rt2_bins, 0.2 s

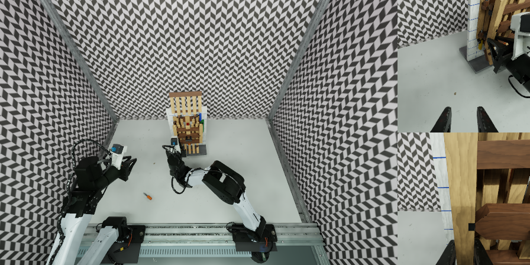R 411 68 179, 100 6 2, 6 -100 0, 17. L 244 240 270, 82 -36 -44, -41 -91 -2, 25. Camera -113 -59 887, 63 1 -77, 0 -100 -1

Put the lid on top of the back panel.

0 131 128 129 128 128 128 255 128 128 128 128 128 128 186
